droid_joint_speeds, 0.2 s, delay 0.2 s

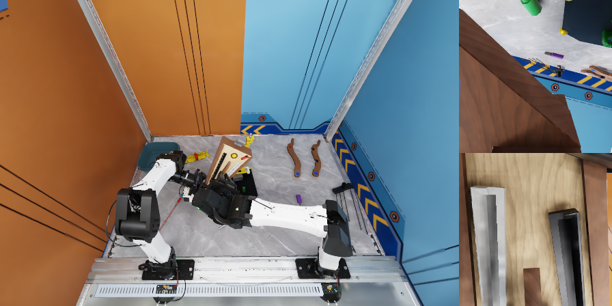R joints 75 105 93 -30 68 -104, 267 83 276, 97 2 -25, 12 83 55, 20. L joints -5 96 71 -71 62 -101, 268 132 172, -13 -87 -47, 96 0 -26, 33. Camera -129 51 876, 64 1 -76, 0 -100 -1

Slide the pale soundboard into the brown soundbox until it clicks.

[0.00, 0.00, -0.02, 0.02, -0.01, -0.01, 0.80, -0.01, 0.01, 0.01, -0.03, 0.01, 0.01, 1.00]
